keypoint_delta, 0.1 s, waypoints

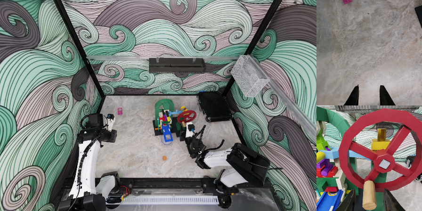R 169 717 437, -18 0 98, 98 0 18, 41. L -267 697 358, 6 88 46, 99 0 -14, 30. Camera 887, 0 76 64, 100 0 0

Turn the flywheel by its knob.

R498501504497499500506500501 L501500500503501500494501500
